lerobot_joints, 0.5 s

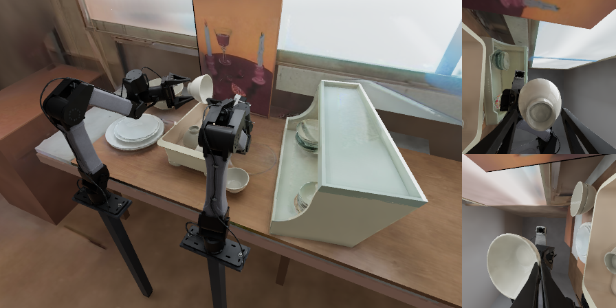R joints 8 105 48 78 -60 107, 396 -25 265, 34 92 19, 6 18 -98, 5. L joints -6 89 46 56 55 -105, 387 53 303, 47 -88 11, 2 13 99, 69. Camera -409 -481 850, 67 31 -68, 41 -91 -1
{"right_j1.pos": 7.7, "right_j2.pos": 105.2, "right_j3.pos": 48.3, "right_j4.pos": 77.7, "right_j5.pos": -60.4, "right_j6.pos": 107.4, "right_grip.pos": 5, "left_j1.pos": -6.4, "left_j2.pos": 89.3, "left_j3.pos": 46.3, "left_j4.pos": 56.1, "left_j5.pos": 54.9, "left_j6.pos": -105.2, "left_grip.pos": 75}

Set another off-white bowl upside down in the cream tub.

{"right_j1.pos": 7.7, "right_j2.pos": 105.2, "right_j3.pos": 48.3, "right_j4.pos": 77.7, "right_j5.pos": -60.4, "right_j6.pos": 107.4, "right_grip.pos": 0, "left_j1.pos": -6.4, "left_j2.pos": 89.3, "left_j3.pos": 46.3, "left_j4.pos": 56.3, "left_j5.pos": 54.9, "left_j6.pos": -105.2, "left_grip.pos": 32}
